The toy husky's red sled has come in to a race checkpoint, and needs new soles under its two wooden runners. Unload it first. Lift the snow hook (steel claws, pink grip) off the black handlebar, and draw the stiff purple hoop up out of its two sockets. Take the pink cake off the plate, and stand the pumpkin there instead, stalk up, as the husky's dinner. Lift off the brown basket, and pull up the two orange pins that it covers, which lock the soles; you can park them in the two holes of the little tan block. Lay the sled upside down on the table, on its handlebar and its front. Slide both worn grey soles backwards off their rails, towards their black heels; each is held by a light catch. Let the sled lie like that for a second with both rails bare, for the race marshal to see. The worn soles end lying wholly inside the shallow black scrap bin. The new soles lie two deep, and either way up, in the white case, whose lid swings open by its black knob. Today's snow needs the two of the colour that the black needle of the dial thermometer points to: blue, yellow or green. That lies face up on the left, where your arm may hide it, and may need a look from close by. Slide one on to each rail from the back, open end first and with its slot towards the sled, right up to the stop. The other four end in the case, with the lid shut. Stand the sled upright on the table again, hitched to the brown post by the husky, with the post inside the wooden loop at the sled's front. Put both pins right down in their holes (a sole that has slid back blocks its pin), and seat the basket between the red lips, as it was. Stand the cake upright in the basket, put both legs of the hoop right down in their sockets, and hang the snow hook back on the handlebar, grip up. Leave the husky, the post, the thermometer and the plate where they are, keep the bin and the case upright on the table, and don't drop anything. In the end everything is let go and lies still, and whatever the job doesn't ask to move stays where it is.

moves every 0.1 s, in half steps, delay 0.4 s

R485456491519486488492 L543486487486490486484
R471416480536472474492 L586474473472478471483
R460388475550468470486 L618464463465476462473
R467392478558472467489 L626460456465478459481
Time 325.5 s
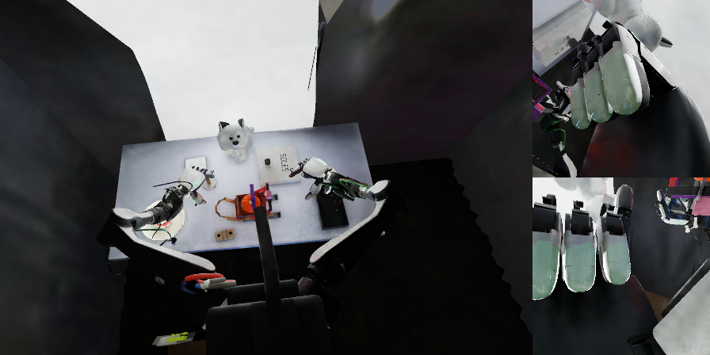C562 R526795395424554462554520418097 L427793390541589519528468590098

R470414475560478466485 L628462455463478460474
R467428475561480467490 L628460455465478459483
R466444473560482466486 L632456454467480458489
R466454473561482464491 L635458455467480458500
R465466472560482463487 L595470468479490471500
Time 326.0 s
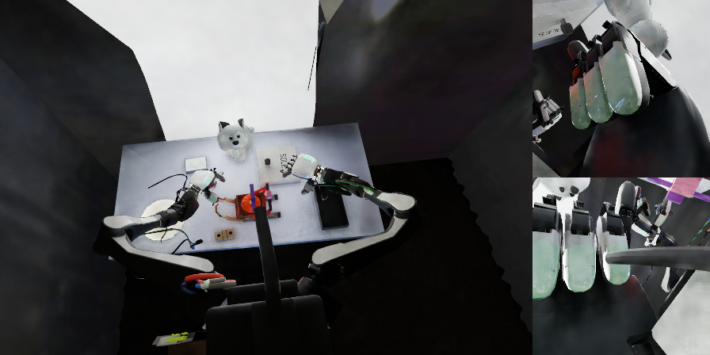C562 R519779391446578468575528440084 L443788386556582511505484598071

R464476470559482461491 L550484486494500487500
R461488470557482460486 L515496496
R460498468555480459490 L501498504
R457510465551478458486
R453522460548474457491
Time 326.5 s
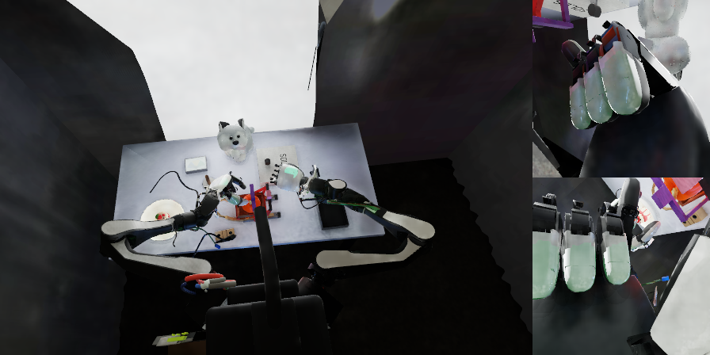C562 R511767385476597509592526470066 L468780377576565504485512598053

R449538458549470459492
R447548458550466460500
R442570459556460464500
R436598451551456468500
R451576457525470483500
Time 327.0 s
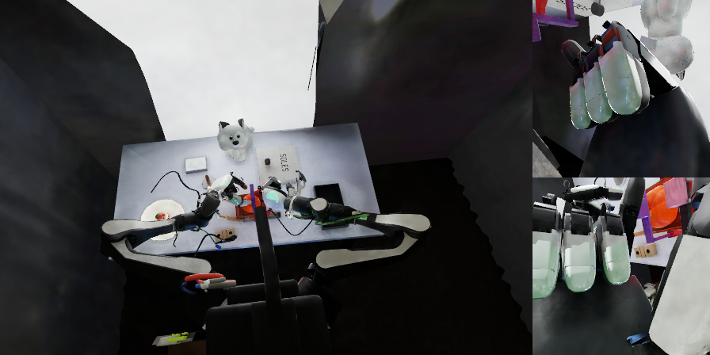C562 R503767380507582557600495495046 L469780376577564503486512598053

R475542474500490497500
R491506495
hold
hold
hold
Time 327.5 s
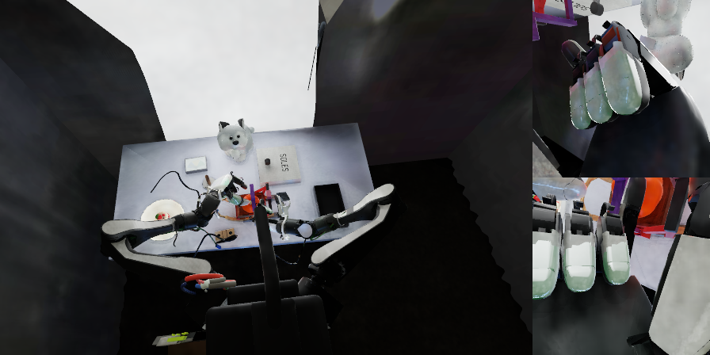C562 R493781372506554584593468515043 L469780376577564503486512598053

hold
hold
hold
hold
R501510514
R502520529
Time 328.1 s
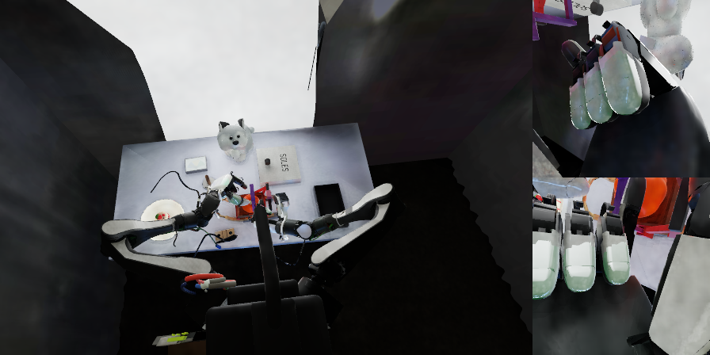C562 R492781372505554584594468515043 L469780376577564504486512598053

R504524538
R501526537
R500516523502498499460
R501508507502498499460
R499504498502500499473
R499504496499500498487
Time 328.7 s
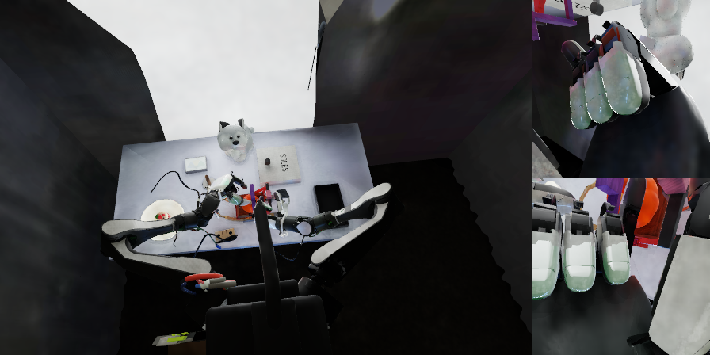C562 R493784377505554584594470513043 L469780376577564504486512598053

R498504494497500500487
R499504496497500500487
R500504497
R502504496
R506480495 L513510500
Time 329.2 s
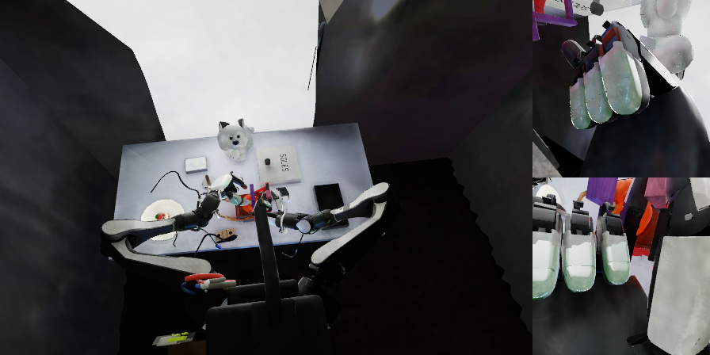C562 R493785380506553585594469513018 L469780376577564503486512598053

R512458499 L526522500
R537464504 L537530499
R554478511 L538528496
R556490512509498495490 L530520496
R535494508508498494490 L516512498498502501460
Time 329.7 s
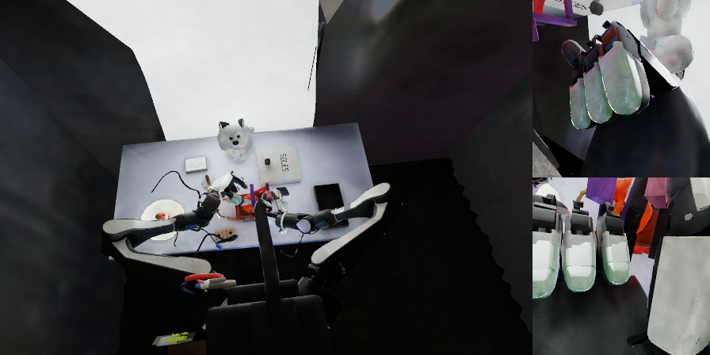C562 R493784379506555583594469514018 L470780377577564504485512598053

R515496506506500495490 L506506498500502500460
R505498503 L500502500500500500462
L497502500500500500476
L500502500500500500477
L499502498498500501477
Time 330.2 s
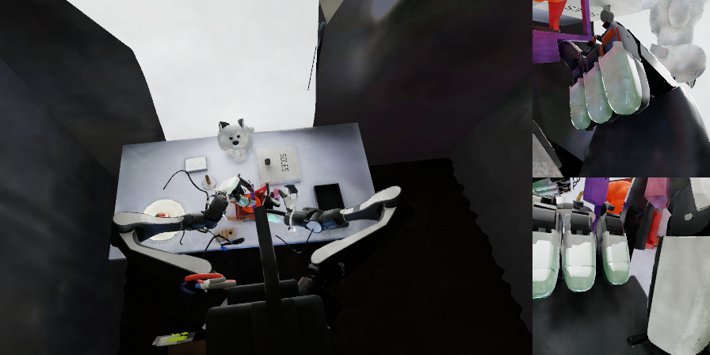C562 R501781380505555583594469514018 L476785377577564503486512598035

hold
hold
L500486500
L500476500
L500470500
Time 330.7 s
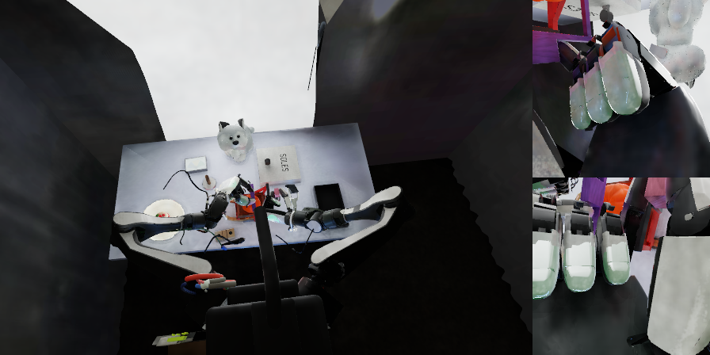C562 R501781380506555584594468514018 L476785377577564503486512598029

L498478501
L498482501
L500482500
L502480499
L502480499
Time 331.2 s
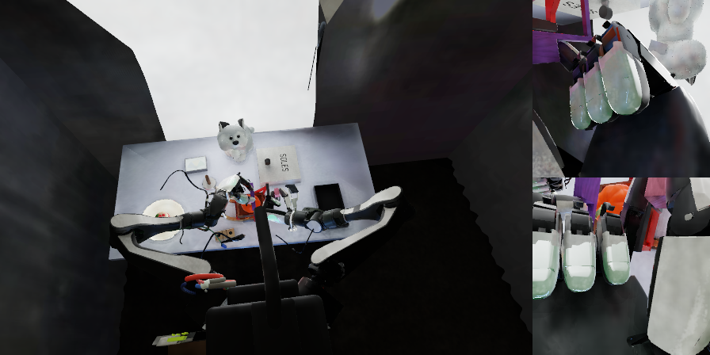C562 R501781380506554584594469514018 L476782377576565503486513598029

L502482499
L500482500
L502488499
L500494497
L500498497
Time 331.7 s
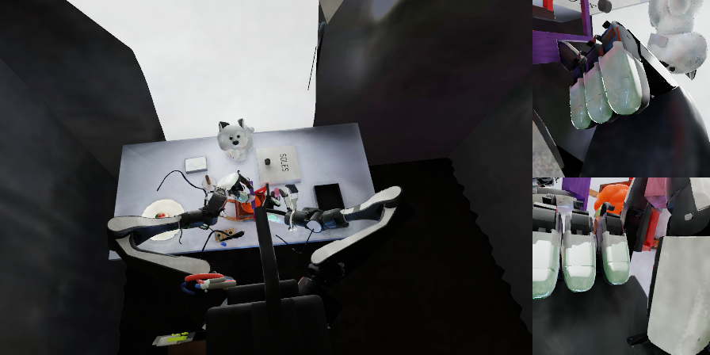C562 R501781380506554584594468514018 L476778377576565503485513598029

hold
hold
R512512503486512511490 L454502506498500514490
R525524506472526522490 L410508512498502530490
R530526509470530526490 L381506523499498534490
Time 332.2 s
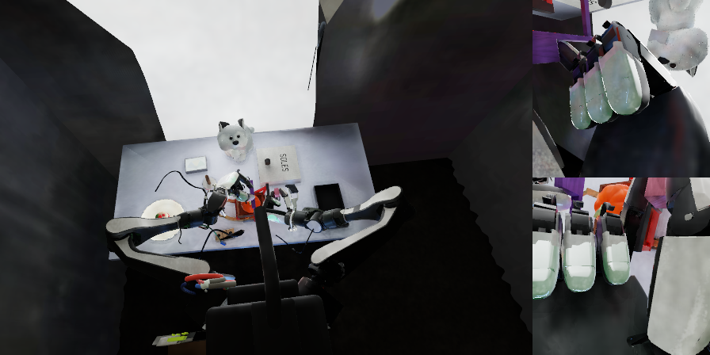C562 R501781380506554584594468514018 L476776377577564503486512598029

R531528511468532528490 L371506528500496533490
R531528511470532526490 L371508528500496533490
R531528511470532526490 L376512524499496534490
R531528511468534528490 L378514523498496532490
R533528512468534528490 L381518523498496532490
R533528512468532528490 L378520523499498534490
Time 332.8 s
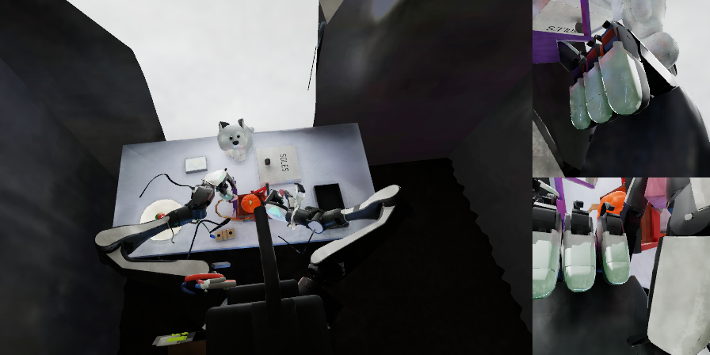C562 R507786381510575566599490497018 L455780379557582498487511598029

R534528511469532525490 L379524521499498534490
R536528513470532524490 L381528517496498534490
R537526514469534525490 L381530517496498537490
R538528516469534525490 L381532517497500535490
R538526516469534525490 L381534517497500535490
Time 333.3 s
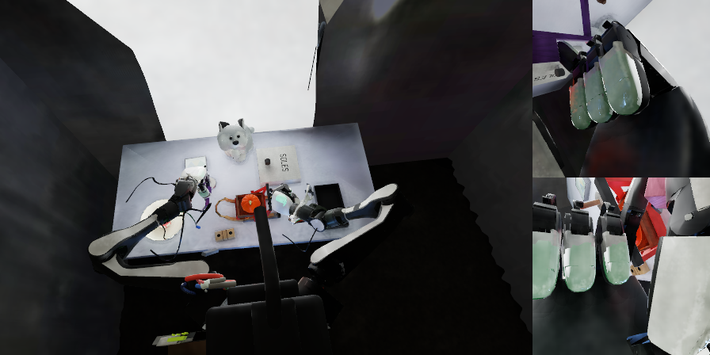C562 R513793383503592538595509469018 L427785383530595497484508598029

R538528516469534525490 L384538515496500537490
R538528516470534524490 L386538516496502537490
R541528516470532524490 L387542515496502537490
R540530515469532525490 L386544514494502538490
R541530516470532524490 L386546514494502538490
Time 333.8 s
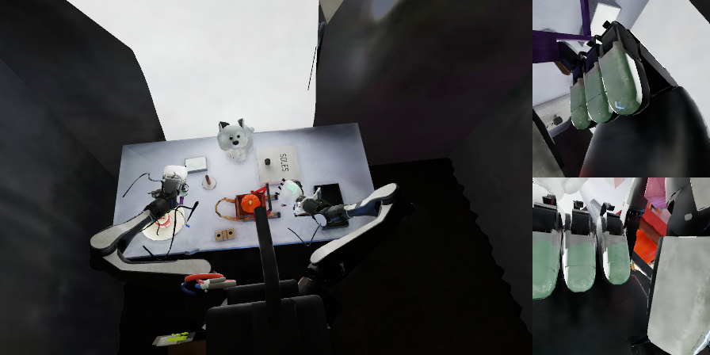C562 R520801384487599509578516440018 L399792387500600495482505598029

R541530516467534523490 L388546517496500537490
R541532513467534523490 L388548517496500537490
R538532513467532523490 L390550516496502537490
R529542508478522515490 L392554514496502537490
R522552508489510506490 L393558516496502537490
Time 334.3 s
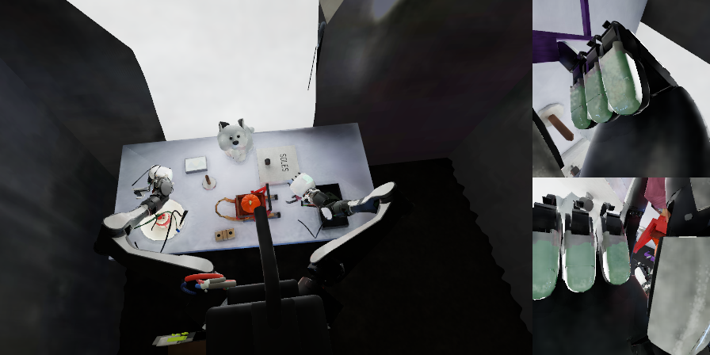C562 R528807387463592489553511416018 L373801391471595492483503599029

R507538499492504503490 L427562511497502525490
R499520496 L459566507498502514490
R498504497498500501527 L487546503498502507490
R500500500500500500527 L502528499
R500500500500500500521 L503508500
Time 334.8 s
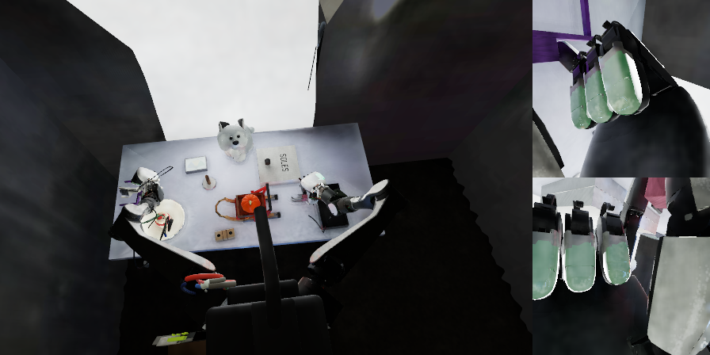C562 R535815389447583481535500406018 L346811395445583490483501599029

R500502500500502500512 L500500500
R500502500500502500508
R499500498498500501506
R499500498498500501505
R502502499500500500505
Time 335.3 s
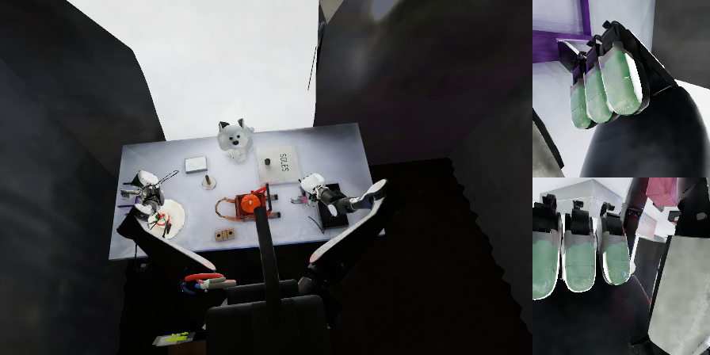C562 R535817389447582480535500406031 L344818395441580490485501599029

R502502499500500500505
L500500500500500500526
L500500500500500500526
L500500500500500500522
L500500500500498500512
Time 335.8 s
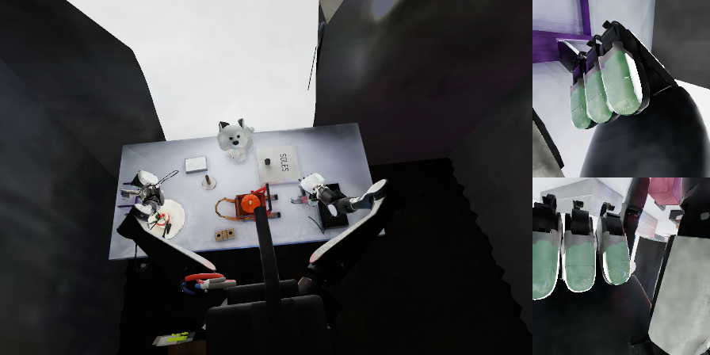C562 R535817389447582480535500406033 L344818395441580490485501599029

L500502500499498498508
L501502502500500497506
L500500500500500500505
L500500500500500500505
hold
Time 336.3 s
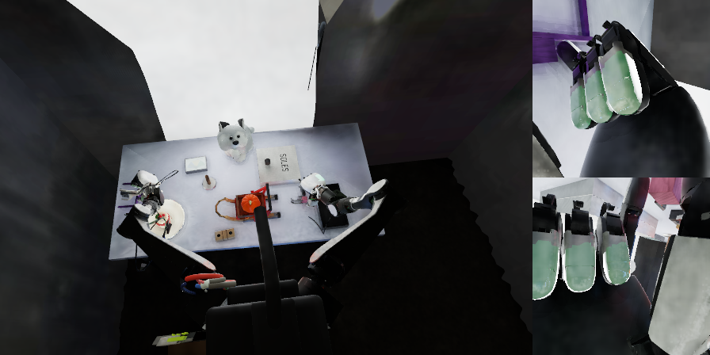C562 R535817389447582480535500406034 L343818395441580490484501599042

hold
hold
hold
hold
R508486504 L514480502
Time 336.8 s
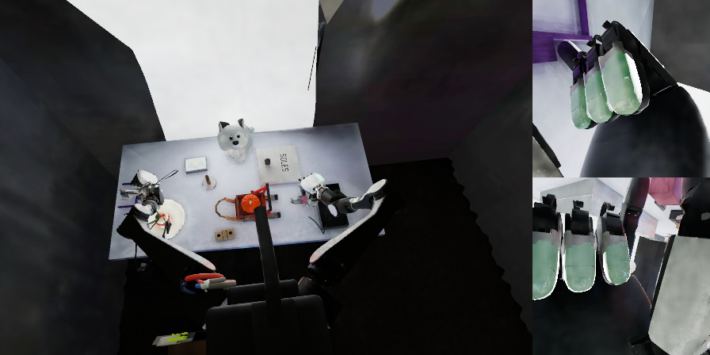C562 R535817389447582480535500406034 L343818395441580490484500599044

R518472506 L531460504
R527462512 L541448493501500492509
R532458515 L539444482503500485509
R521472511 L539440456503500475519
R511486504 L543438438502500468517
R502496499 L545440421501500466527
L543444415501500466522
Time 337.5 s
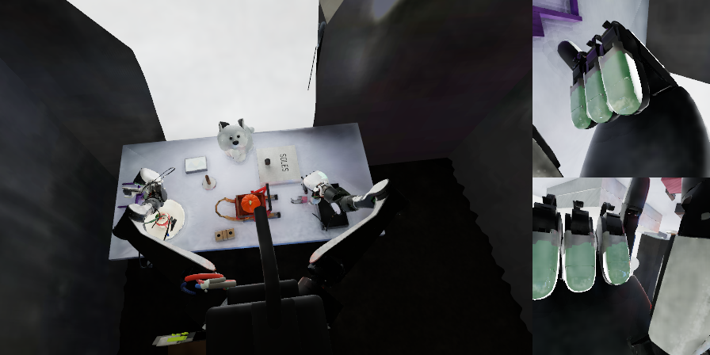C562 R538813390446582480535500406034 L350812395443582490484502599046

L545458411501502466530
L546468410501502466523
L546490410500504467517
L549506413501504466511
L528510445499504480507
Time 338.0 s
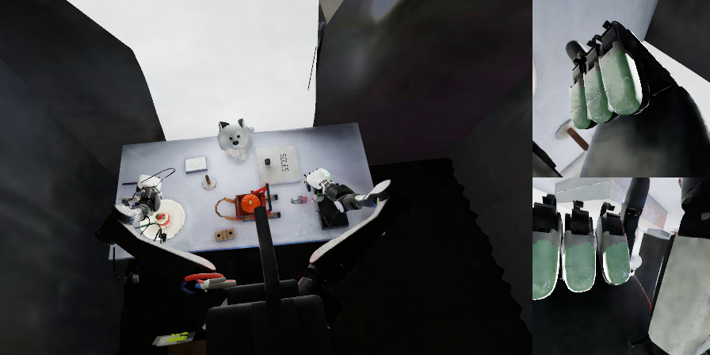C562 R540810391447583481534501406034 L364803380475596492485504599071

L509508473498504497506
L502502496500500500505
hold
hold
hold
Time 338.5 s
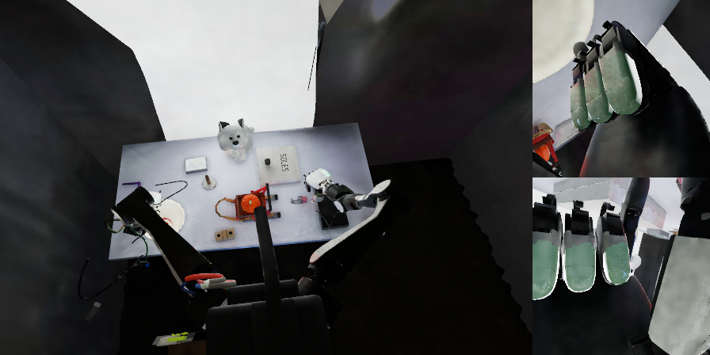C562 R540810391447582481535500406034 L375802362501600492487508599087

L499494508
L496490514
L495488517
L492486516
L494480515
L496476511
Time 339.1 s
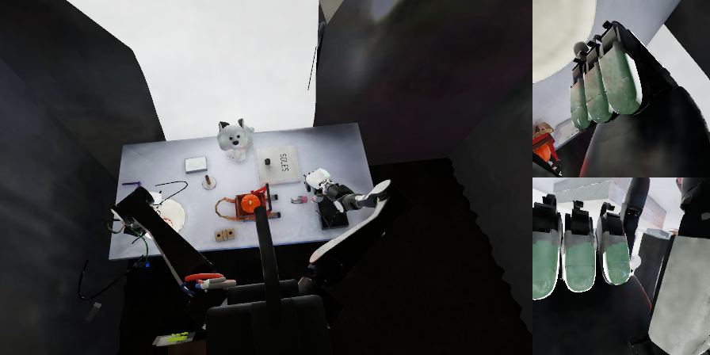C562 R540810391447582481535500406034 L375802363501600493487507599088

L495472509
L496470508
L497480505
L495490504
hold
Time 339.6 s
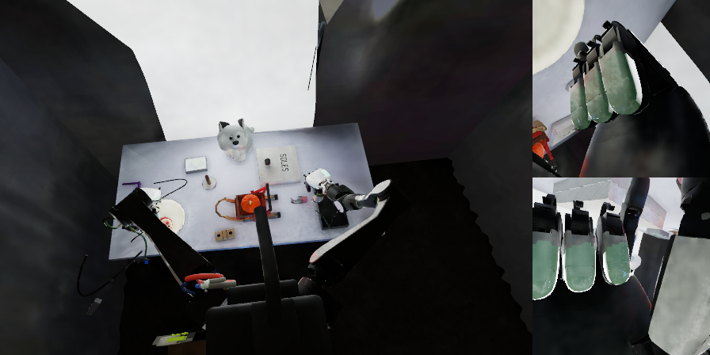C562 R540810391447582481535500406034 L375799366502600493487507599088

hold
hold
L507502489500516510500
L514504482504530518500
L521506475505536519500
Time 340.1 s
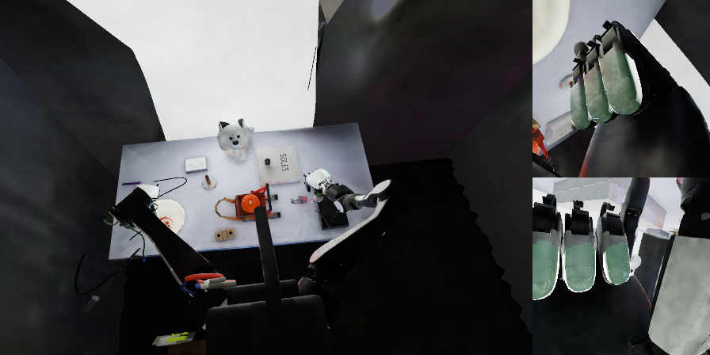C562 R540810391447582481535500406034 L374795367501600494487506599088

L522508473506536521500
L522508473505536519505
L523510471504534518505
L522508473505534519505
L523508474505534519505
L523510471504534518505
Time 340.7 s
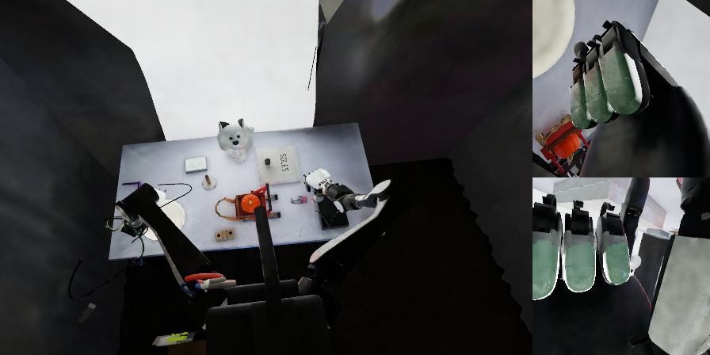C562 R540810391447582481535500406034 L376796363483598500513503599088

L523510471504534518500
L520510471503534520500
L522510473505534519500
L515508480502520509500
L509506488
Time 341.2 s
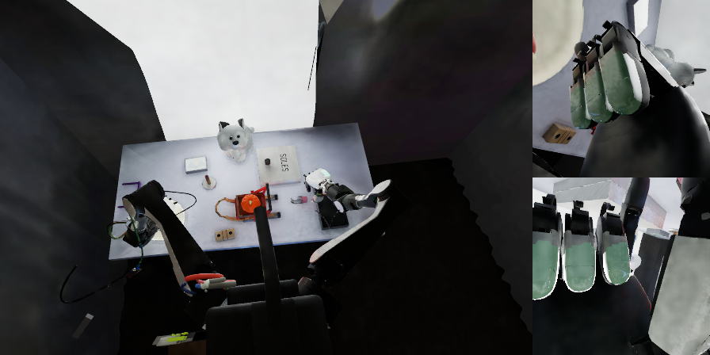C562 R540810391447582481535500406034 L380797358466593512542504591091

L500502497
hold
hold
L494516502
L489530506500504500500
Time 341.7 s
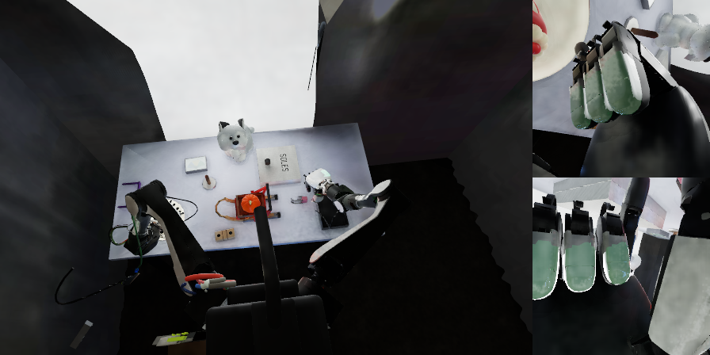C562 R540810391447582481535500406034 L383799354459589521558507581091

L485542507
L482546506500504500500
L485546507500506500500
L487548506
L490532503500502500460
L496516501500502500460
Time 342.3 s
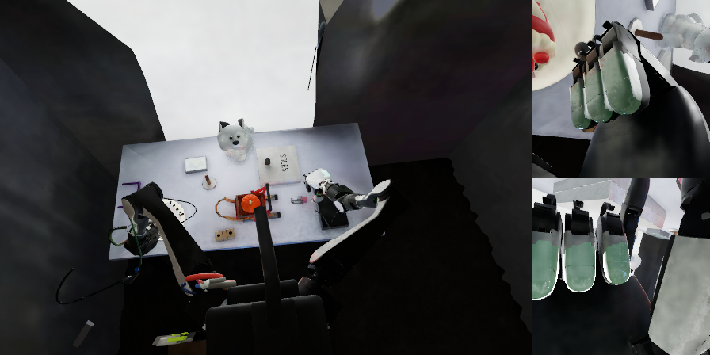C562 R540810391447582481535500406034 L382803355460589522559507580091

L500504500500502500460
L498500501500500500468
L498500501500500500479
L498500501501500502479
L498500501501500502479
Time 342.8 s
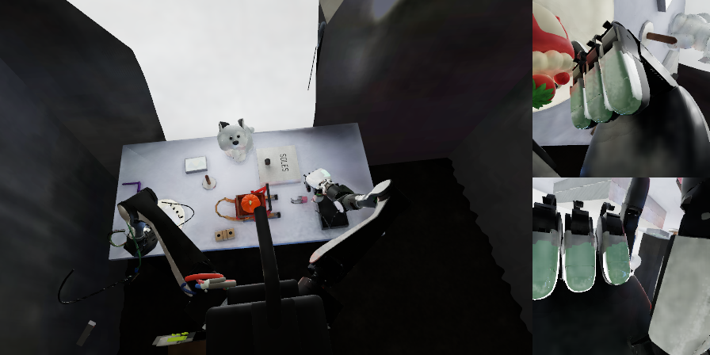C562 R540810391447582481535500406034 L380810355461589522561507579066

hold
hold
L500478503
L500456500
L498440504
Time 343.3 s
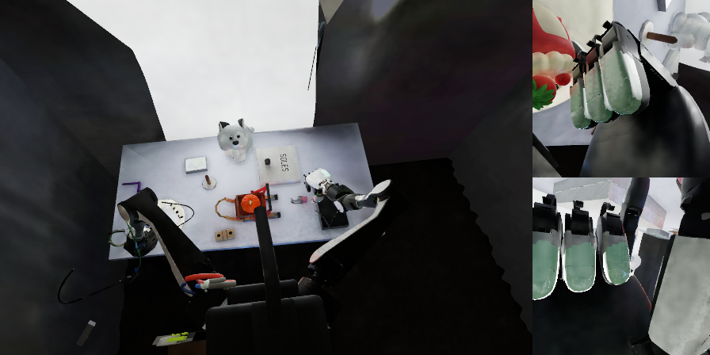C562 R540810391447582481535500406034 L380810355461589523562507578058

L498436507
L498458507
L499480506
L500494503
hold
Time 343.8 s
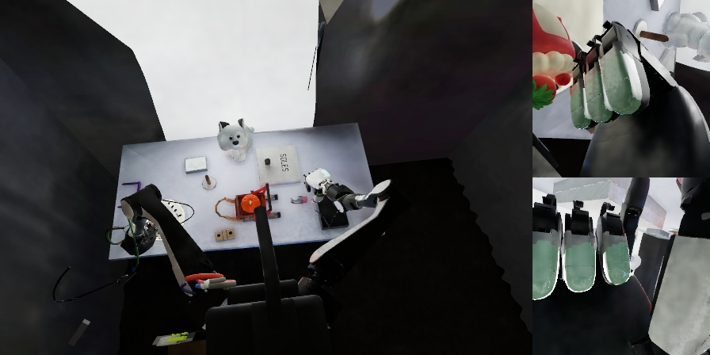C562 R540810391447582481535500406034 L379804355461589522561507579058

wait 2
L514492537492484483490
L527482576484468467490
L528474613488464466490
L516472630494464469490
L515492623491462466490
